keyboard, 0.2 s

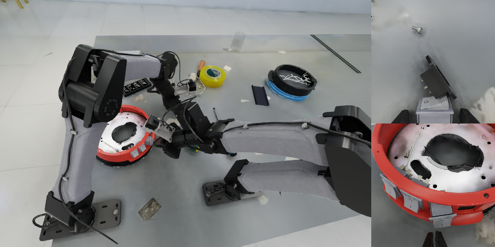R -54 494 256, -74 65 14, 19 1 98, 4. L 14 535 475, 44 89 9, 21 -1 -98, 52. Camera 555, 8 81 58, 100 -9 0

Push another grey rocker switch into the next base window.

R> a1 r1 w1 e2 x1
